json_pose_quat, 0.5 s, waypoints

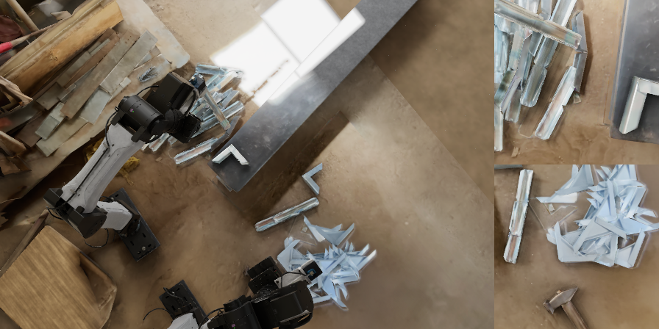R 272 -206 341, 45 0 -89, -1 -100 0, 95. L 305 238 291, 34 1 -94, 33 -94 11, 42. Camera 242 -98 1319, 11 16 -98, 82 -58 0
{"right": {"position": [0.272, -0.206, 0.341], "rotation": [0.001, -0.972, 0.004, -0.233], "gripper": 0.095}, "left": {"position": [0.305, 0.238, 0.291], "rotation": [0.026, 0.969, 0.174, 0.173], "gripper": 0.042}}

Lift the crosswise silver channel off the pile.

{"left": {"position": [0.359, 0.302, 0.231], "rotation": [0.042, 0.866, 0.487, 0.104]}}
